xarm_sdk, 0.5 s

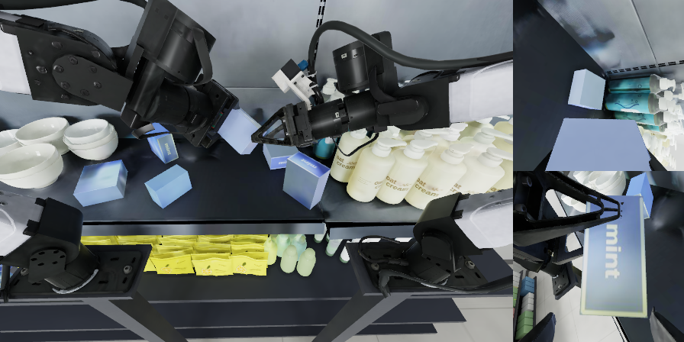R 172 -23 189, 16 90 -40, 76 -37 -53, 73. L 218 52 203, 74 -40 -54, 26 -56 78, 57. Camera -165 3 404, 75 -2 -66, -2 -100 1
right.set_servo_cartesian([171.7, -23.5, 189.0, -126.9, -48.1, 19.2])
right.set_gripper_position(675)
left.set_servo_cartesian([217.5, 52.1, 202.7, 124.4, -18.2, 49.5])
left.set_gripper_position(524)

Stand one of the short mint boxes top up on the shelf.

right.set_servo_cartesian([184.4, 1.2, 182.5, -127.3, -48.8, 17.5])
right.set_gripper_position(633)
left.set_servo_cartesian([217.5, 52.2, 202.8, 124.4, -18.2, 49.5])
left.set_gripper_position(470)
